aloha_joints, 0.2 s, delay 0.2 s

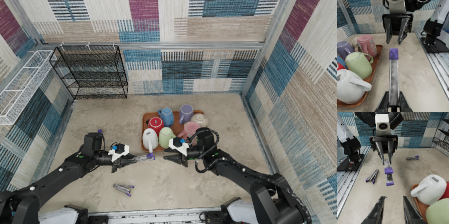R joints 23 72 31 12 -57 -27, 228 -52 172, 10 96 -26, 99 -10 2, 29. L joints -16 70 33 -9 61 46, 220 90 151, 8 -93 -35, -100 -7 -5, 16. Camera -123 -58 883, 64 -1 -77, -3 -100 -2
[-0.273, 1.226, 0.571, -0.160, 1.061, 0.812, 0.17, 0.408, 1.261, 0.542, 0.218, -0.991, -0.466, 0.31]

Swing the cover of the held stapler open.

[-0.285, 1.218, 0.589, -0.190, 1.046, 0.739, 0.00, 0.455, 1.333, 0.576, 0.268, -1.000, -0.460, 0.31]
